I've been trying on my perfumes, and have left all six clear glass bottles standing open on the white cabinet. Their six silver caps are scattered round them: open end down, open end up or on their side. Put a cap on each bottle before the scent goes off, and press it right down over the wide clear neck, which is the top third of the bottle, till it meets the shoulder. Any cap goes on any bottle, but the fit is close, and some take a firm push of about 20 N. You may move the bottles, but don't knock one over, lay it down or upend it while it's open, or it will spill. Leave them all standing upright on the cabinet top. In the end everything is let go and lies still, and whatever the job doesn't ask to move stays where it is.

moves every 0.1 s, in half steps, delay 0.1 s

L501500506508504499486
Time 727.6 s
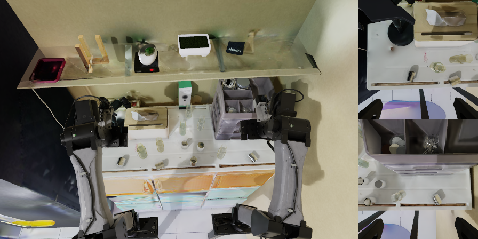C557 R567662345496587549600501506092 L439664336499589546600499502092

L501500514514510499486
L499514514518516500477
L497518510524520500483
L494534501526524501485
L492544501530528501493
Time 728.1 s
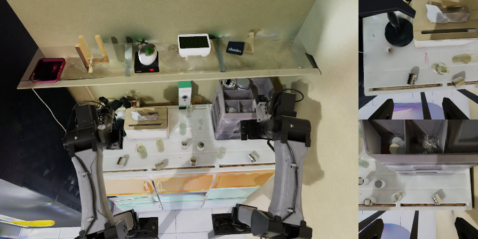C557 R567662345496587549600501506092 L437672337503588548600499497060

L492552501530528503500
L492552503530530505500
L497526510528526505500
L495526510530526505500
L495534508532526505500
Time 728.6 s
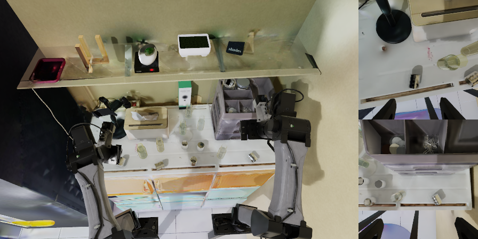C557 R567662345496587549600501506092 L433688334508584554599499486057

L496534502528522505500
L496536500526520505500
L496536504525520507500
L496540500524518504500
L498536500520514504500
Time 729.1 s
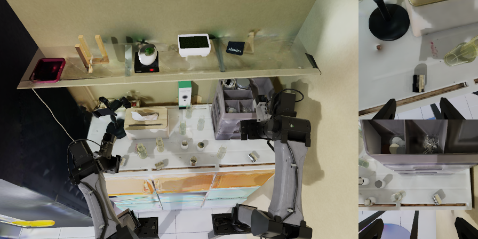C557 R567662345496587549600501506092 L431703330512581558598501479057

L500526504518512504500
L501518506516510504500
L501512506516508502500
L503508506512506499500
L507506507510504499500
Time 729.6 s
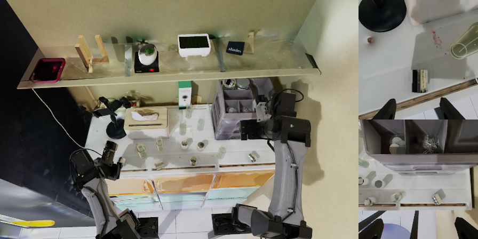C557 R567662345496587549600501506092 L430711329513579560597502476057

L509502507508504497500
L509504507506504497500
L510502505505502494500
L514506503503504494500
L516508502501504492500
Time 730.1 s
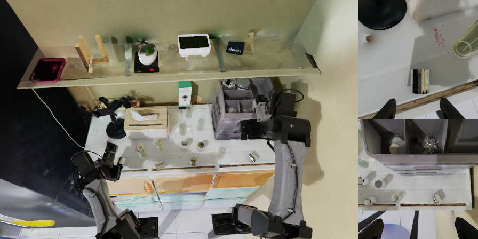C557 R567662345496587549600501506092 L430713329512579560597503476057

L514508501501502492500
L514504503501502492500
L514500503503502494500
L512498503503502494500
L512498503503502494500
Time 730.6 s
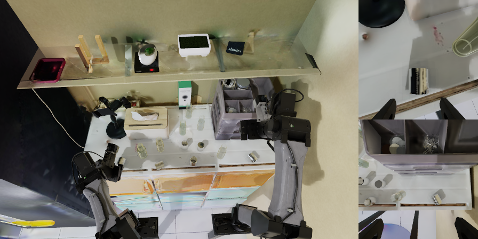C557 R567662345496587549600501506092 L430714329513579560597502476057

L510498503503502494500
L510498503503502494500
L510498503503502494500
L510498503503502494500
L510498503503502494500
L510498503503502494500
L510498501503502494500
L508500501
L506500501
hold
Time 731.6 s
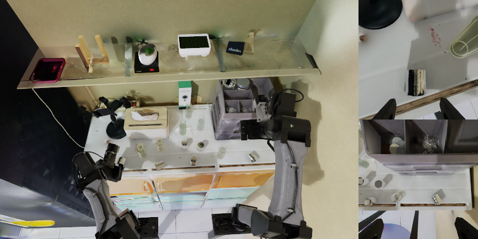C557 R567662345496587549600501506092 L431714329515578560597500475057

hold
hold
L497504512502500502500
L494510523506500505500
L495522528506502503500
L493526527
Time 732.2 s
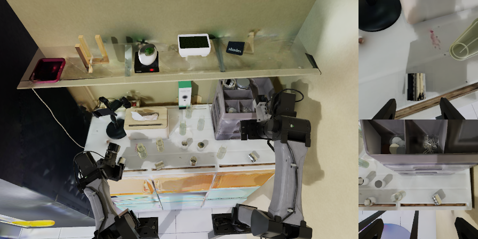C557 R567662345496587549600501506092 L432716331516578561597501474057

L493524525
L492512521504500504500
L493510513
L493510509
L497516506498498502500
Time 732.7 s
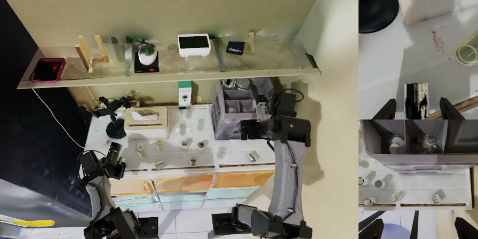C557 R567662345496587549600501506092 L432720334517577562596501473057

L498516504
L496514502496498502492
L496514500496498502492
L496510498496498502493
L496508498
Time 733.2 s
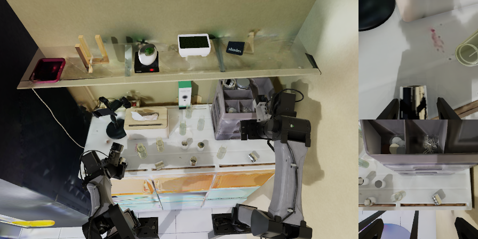C557 R567662345496587549600501506092 L433723334518577561596498473048

L496506498
L496506500
L494504499498498504493
L492502499497498506493
L492504499498498504460
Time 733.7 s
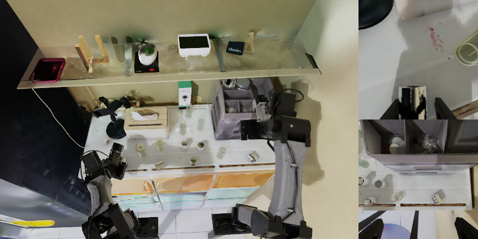C557 R567662345496587549600501506092 L434723334519577561596498473042

L490504499498498504460
L490504499497498506470
L492502499497498506470
L492502497498498504470
L490502497
L490502497
L490504497
L492502499
L492502497
L492502497
L490502497
L492502497
L492502497
L492502497
L490502497
L490504497
L492502497
L499482492498500502490
L506464484500502498490
L502454476493502505490
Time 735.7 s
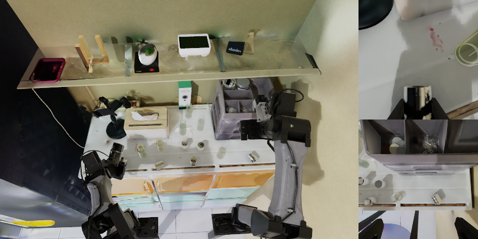C557 R567662345496587549600501506092 L434723334519578560596498472031

L499446472489504513490
L495436471485506527490
L495438465481508534490
L500436464478512544490
L500438462475514550490
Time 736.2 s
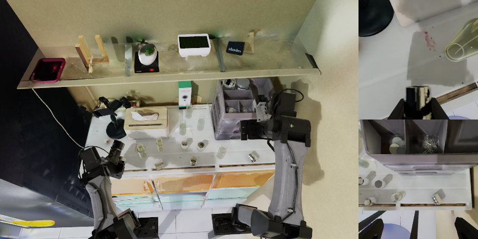C557 R567662345496587549600501506092 L435711331512582556594508468031

L500438460475516554490
L496438457477514554490
L494436457480514556490
L492434459482514559490
L493440465482512557490
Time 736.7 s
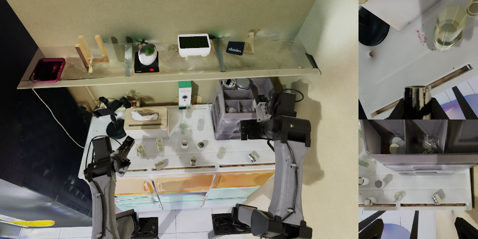C557 R567662345496587549600501506092 L439700329495588547582530452031

L491444469480508556490
L493444473484508557490
L492442477488510559490
L496442483494510560490
L497440490498510560490
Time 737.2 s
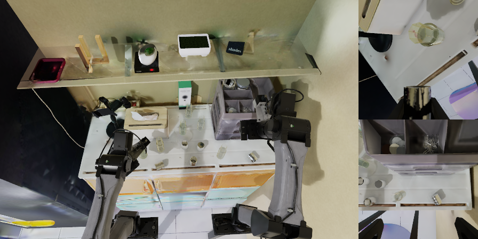C557 R567662345496587549600501506092 L445692327479587544563547438031

L500442498500510558490
L502442504504510559490
L507448511506512559490
L511450515508512559490
L514454519508512557490
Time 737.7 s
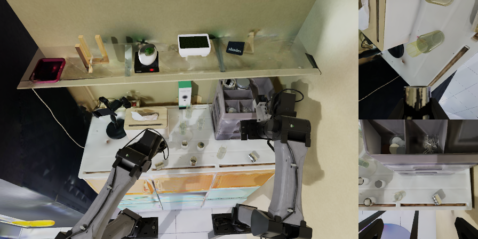C557 R567662345496587549600501506092 L456685330462578550531562428031

L516456524510514557490
L519468528509514551490
L517476528505514547490
L506476523506508537490
L502476524507506527490
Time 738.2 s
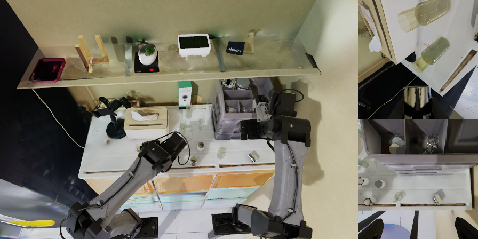C557 R567662345496587549600501506092 L464686334453569555507565425031

L502476524508504519490
L505478527507504515490
L507480527507504513490
L504476524509502511490
L500478520507502511490
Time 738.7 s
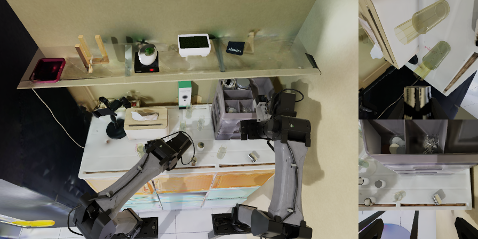C557 R567662345496587549600501506092 L467688337451568555502564423031

L498482520503502510490
L498486518501502512490
L496486518501500510490
L496484516501500510490
L494482516501500508490
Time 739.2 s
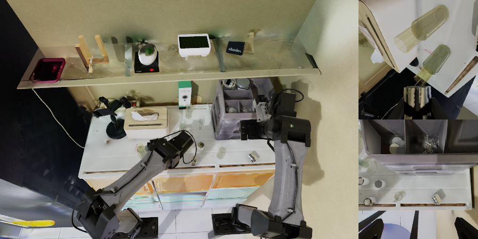C557 R567662345496587549600501506092 L468690339451568555500563422031

L493480513503500508490
L491480511503500508490
L489480509503500508490
L489480509503498508490
L489480509503498508490
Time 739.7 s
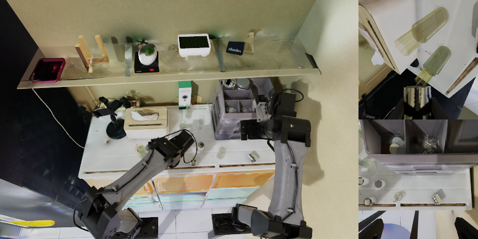C557 R567662345496587549600501506092 L469690339451568554499562422031

L489480509503498508490
L489478509503498506490
L489478509505498507490
L489478509505498507490
L489478509503498508490
L489478509503498508490
L489478509503498508490
L487480509505498509490
L487480509505498507490
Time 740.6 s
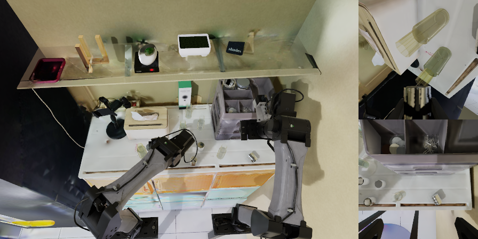C557 R567662345496587549600501506092 L469689340451568555499562422031

L487482507503498508490
L487482507503498508490
L489482505503500508490
L487484505503500508490
L487484505503500508490
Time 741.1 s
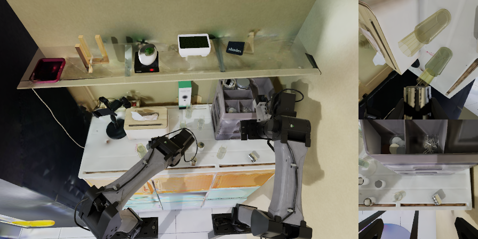C557 R567662345496587549600501506092 L469689340451568555499562422031

L487484505503498508490
L487484505503498508490
L487484505503498506490
L487484505503498506490
L487484505503498506490
L489484505503498506490
L489484505503498506490
L490486503503500508490
L490488503503500508490
L490488501503500508490
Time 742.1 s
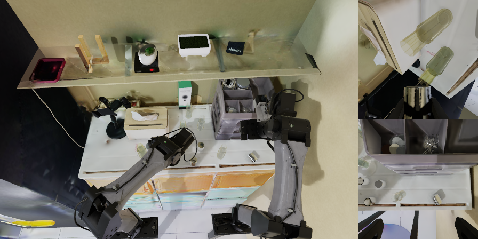C557 R567662345496587549600501506092 L469689340451568555500563422031

L490488501503500508490
L488488501503500508490
L490488501503500508490
L488488501503498508490
L490488501503498508490
L490488501503500508490
L490488501503498508490
L499498506502500502490
L509508511500502496490
L512512517
L512516521500504500490
L510516525
L508514525500506504490
L508514525500506504490
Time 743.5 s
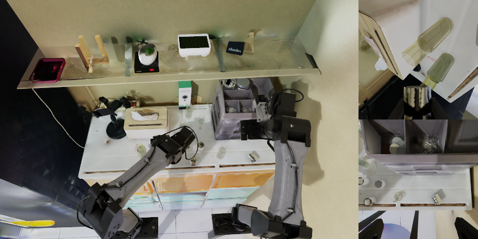C557 R567662345496587549600501506092 L471691344453569555499562422031

L508512525500506504490
L506514525500504504490
L506516523499504506490
L504512520499504506490
L504512518499504506490
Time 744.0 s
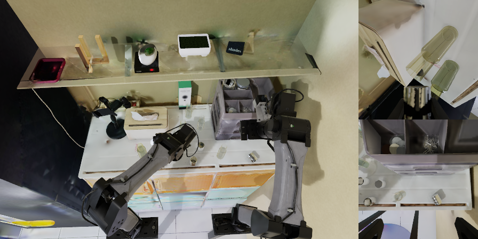C557 R567662345496587549600501506092 L473693347454569556497562422031

L502508516499504506490
L502508516499504506490
L503508514497508508490
L503506514497510508490
L503506514490518515490
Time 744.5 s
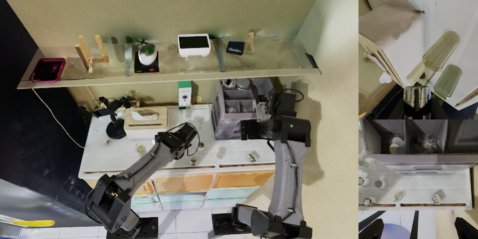C557 R567662345496587549600501506092 L474695350454568557493561421031

L503506512486526523490
L503506512481534530490
L503504512479538534490
L503500512479538534490
L503496514479540534490
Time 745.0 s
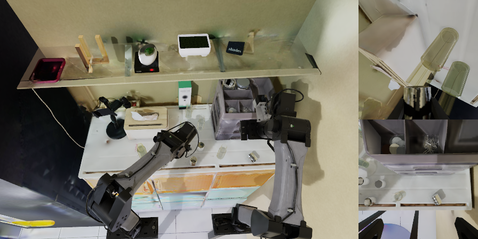C557 R567662345496587549600501506092 L475695352456568559469550419031

L503496514479538534490
L503498512476538536490
L505498513476538536490
L505498513476538536490
L503496510474538538490
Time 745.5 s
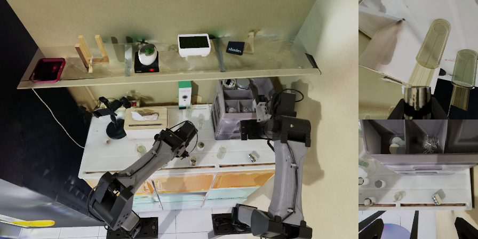C557 R567662345496587549600501506092 L476695354456567560443531424031

L499498506472538537490
L499500506472538539490
L497502506472538537490
L499500508474536536490
L499498508477534532490
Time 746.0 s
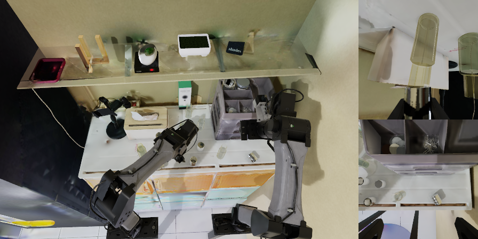C557 R567662345496587549600501506092 L477695355456568560423507436031

L501502506482526524490
L504506502485518515490
L500512500485510509490
L498516500487506505490
L496512500490504503490
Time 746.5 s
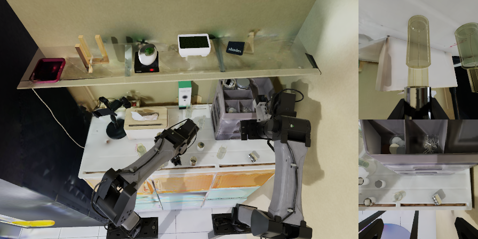C557 R567662345496587549600501506092 L478696356458569558417496445031

L494510499492504503490
L494508499492502503490
L494506499494502503490
L496504500
L494498501499500506490
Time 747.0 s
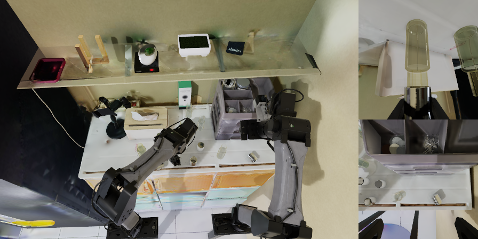C557 R567662345496587549600501506092 L477697356459571557416495445031

L491492505501498506490
L491494505501498506490
L491494505501498506490
L491494505501498506490
L491494505501498506490
L491494505501498506490
L492494503501500506490
L492496501501500506490
L494496499
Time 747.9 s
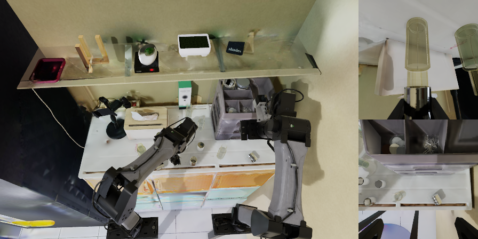C557 R567662345496587549600501506092 L477697357458571557417495445031

L494496499
L496498498
L496498498
L496498498
L496498498
L496498498
L496498498
hold
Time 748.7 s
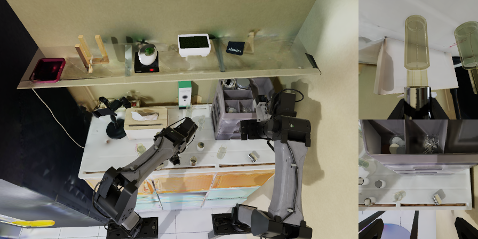C557 R567662345496587549600501506092 L477696357457570557417494445031

hold
L489510485499492506490
L483522470499484510490
L481526468505478509490
L483532468509474509490
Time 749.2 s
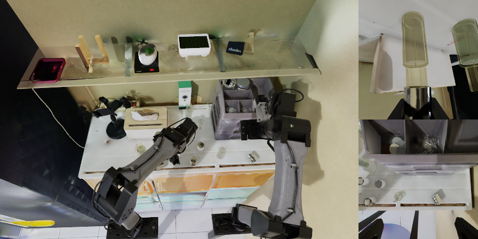C557 R567662345496587549600501506092 L475696356453567557420494441031

L498532484512478501490
L508530499515484495490
L506530499509490495490
L504530496506496497490
L503530494502498498490
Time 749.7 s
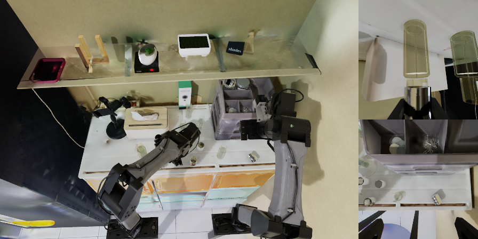C557 R567662345496587549600501506092 L475700355448564557425498434031

L503530494498498498490
L503532486490500497490
L502540478482500496490
L503552474476500496490
L501562468472500497490
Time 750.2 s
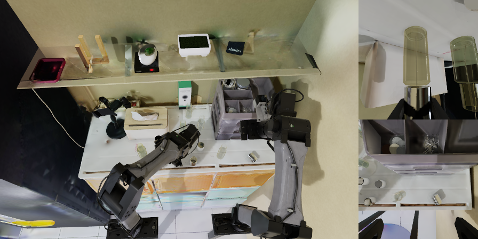C557 R567662345496587549600501506092 L475702354448565556425498434031

L503546474480500498490
L502532478486500499490
L503514492494500497490
L502496504502500498490
L502498502
L504498502
L504498502
L504498502
L504498502
L504498502
L504498502
L504498502
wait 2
L502498500500500498528
L502498500500500498528
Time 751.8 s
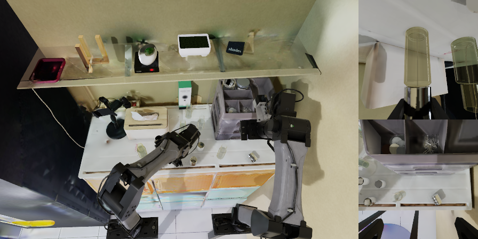C557 R567662345496587549600501506092 L475702355449564557425498434034

L502498500500500498523
hold
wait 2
L495484485500498502500
L491466471501498506500
L494456459501498508500
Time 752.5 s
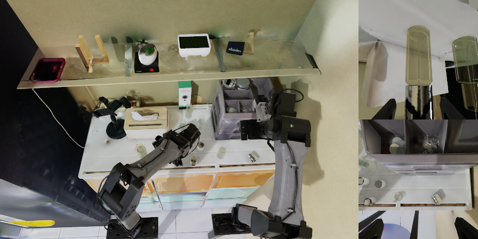C557 R567662345496587549600501506092 L476701355448564557425499434057

L497448451499496508500
L497432453504496504500
L490422457506494501500
L469412467510490499500
L452406475515486495500
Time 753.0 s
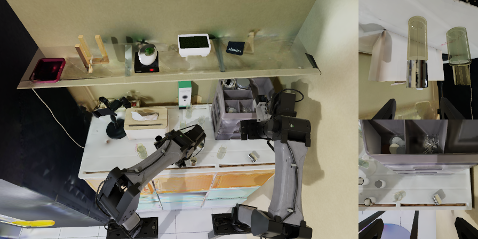C557 R567662345496587549600501506092 L478690350449563559425502433057

L448422479512486497500
L439426484515482495500
L435426488517480494500
L437428490519480494500
R499500506504504498484 L433424491521478490500
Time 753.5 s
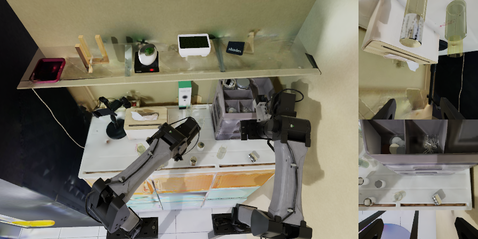C557 R567662345496587549600501506092 L471675350449560561432516428057

R499500512508510497484 L431424491523476488500
R500500516511514495492 L432430493521478488500
R482504520515518495480 L434430502526478484500
R468508523517522496480 L435430510528478481500
R472504519516520498490 L453446509524484482500
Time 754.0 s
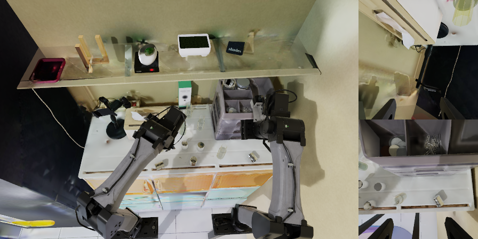C557 R564664346498587550600500503062 L460664351446557562444531423057

R468508523518524500491 L457448512526486482500
R459514528520528500491 L457448512526486482500
R451518525518524500500 L454448514526486482500
R451522529518526502500 L459450512524488484500
R457524532516528502500 L467456507521492488500
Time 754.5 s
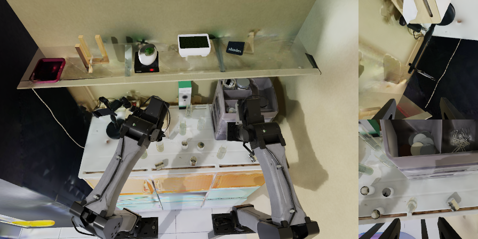C557 R551671349502585552600500496049 L448654353441552561459546421057

R451532533516526502500 L469462507519492488500
R463526533514524499500 L477468506517494490500
R461534532512524499500 L484470502517496492500
R453538532514524499500 L488474501515498491500
R441544528516524500500 L486474499515496491500
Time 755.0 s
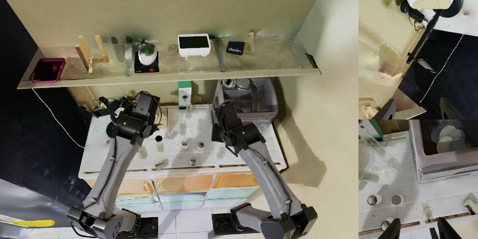C557 R540679351506583555599500488049 L443651354439550561464551422057

R459532524514520499500 L488476499513498491500
R463534525516522502500 L496478500513500493500
R462540522518524502500 L500482500511502493500
R450552517518524500500 L502484500511502493500
R452566513516524500500 L502484500511502493500
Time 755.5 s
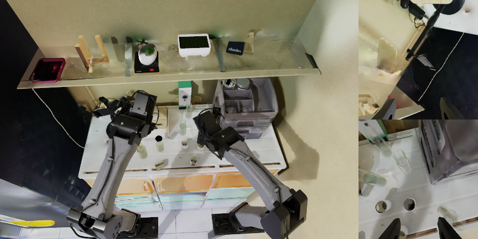C557 R528688353510581558598501482049 L442650354438550560466552422057

R465570513518524500500 L502484500511502493500
R477562512518524502500 L502484500511502493500
R487554511514520501500 L502484500511502493500
R493544511512516501500 L500486500509502495500
R497540510510512499500 L500492502
